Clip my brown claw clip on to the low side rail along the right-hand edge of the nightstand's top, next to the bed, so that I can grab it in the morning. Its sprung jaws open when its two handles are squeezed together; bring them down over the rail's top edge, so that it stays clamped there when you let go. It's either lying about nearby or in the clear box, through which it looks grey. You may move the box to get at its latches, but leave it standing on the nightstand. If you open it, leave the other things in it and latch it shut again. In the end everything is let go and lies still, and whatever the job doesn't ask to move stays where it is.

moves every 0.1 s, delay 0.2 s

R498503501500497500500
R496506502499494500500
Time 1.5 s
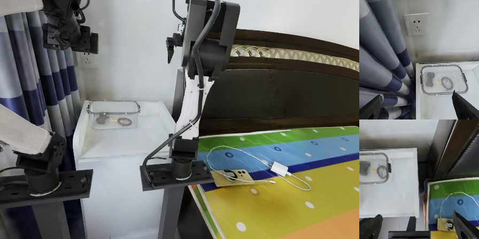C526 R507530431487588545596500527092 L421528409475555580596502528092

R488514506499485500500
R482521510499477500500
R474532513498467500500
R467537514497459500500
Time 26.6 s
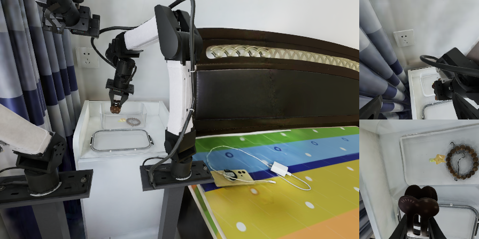C526 R448579421477597508594520526025 L427513407491548587599499511092

R526538454500496494500 L513482500502512501500
R522541467500498494500 L509489500501508501500
R519538475500499494500 L506492500501505501500
R514528485501500495500 L503494500501503501500
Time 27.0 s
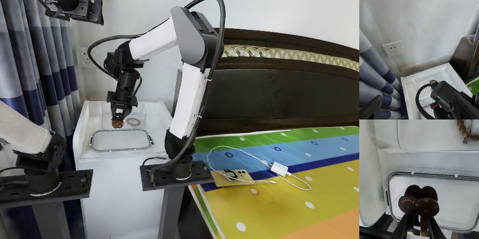C526 R455586403478597506592518533025 L432505406503544590600499497092

R512521490501500496500 L502494500
R510513495501500496500 L502494500
R510510495501500496500 L501494500
R509508496501500496500 L501495499
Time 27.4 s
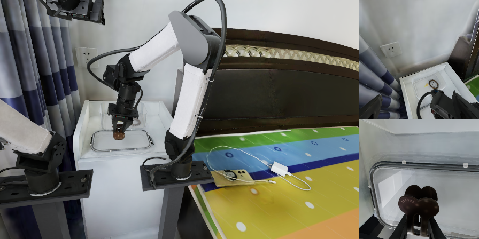C526 R457594399480598506592517534025 L433505406505544590600500495092

R510508495501500496500 L500497499
R509507495501499496532
R509507495501499496532
R507504497501499497517
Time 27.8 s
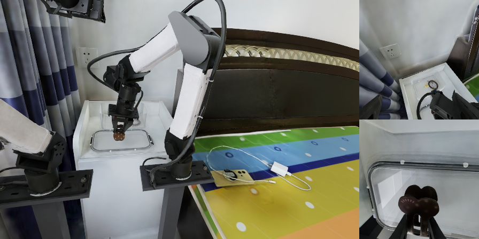C526 R458595399480598506593517534039 L433503406506543590600500493092

R505502499
R503501499
hold
R502494499
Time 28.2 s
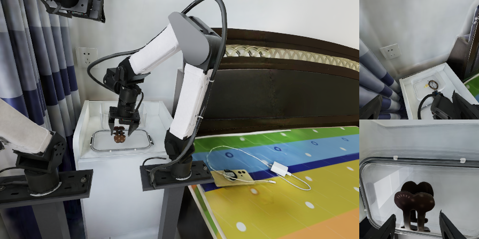C526 R459596398482598507593514534055 L433503406506543590600500493092

R502488500
R502472503501498502510
R500458507503495506510
R495460512510483516510
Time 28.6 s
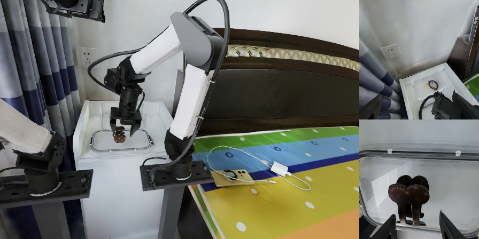C526 R462595396486599504593511534060 L433503406506543590600500493092

R493472512515471524506
R498486506517459528509
R504498497518450526507
R502499493520444528509
